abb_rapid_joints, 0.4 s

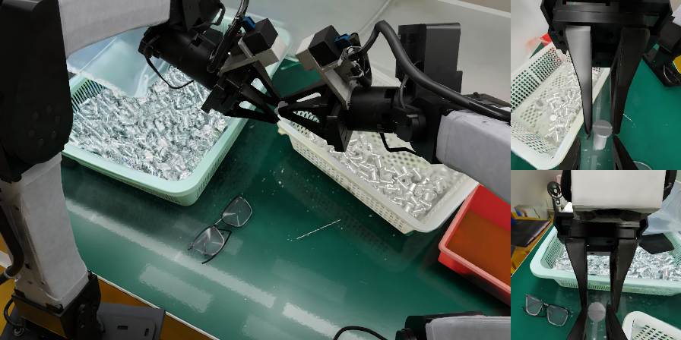R joints 10 75 44 -6 -56 -35, 294 -33 204, 28 90 -33, 96 -28 5, 15. L joints -16 108 87 -67 62 89, 305 -11 186, -22 -85 -47, -97 26 -1, 27. Camera -105 -29 611, 57 6 -82, 10 -99 0
T_ROB_R: MoveAbsJ [10.3,74.9,43.6,-5.9,-56.3,-34.8], vmax, fine, tool0;
T_ROB_R: g_MoveTo 15.0;
T_ROB_L: MoveAbsJ [-15.7,108.4,86.6,-66.6,62.3,88.8], vmax, fine, tool0;
T_ROB_L: g_MoveTo 26.6;

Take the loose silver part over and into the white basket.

T_ROB_R: MoveAbsJ [8.3,73.8,44.1,-9.6,-57.5,-37.1], vmax, fine, tool0;
T_ROB_R: g_MoveTo 10.7;
T_ROB_L: MoveAbsJ [-14.4,109.0,88.3,-70.4,62.3,91.5], vmax, fine, tool0;
T_ROB_L: g_MoveTo 27.2;
